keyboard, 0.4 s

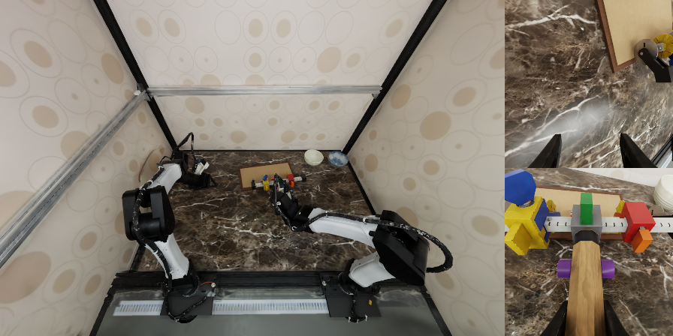R 144 696 379, 1 63 78, 99 -13 9, 28. L -207 684 448, 55 80 22, 84 -53 -16, 56. Camera 799, 0 77 63, 100 0 0

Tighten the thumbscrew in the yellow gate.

R> a1 x28 L> x1
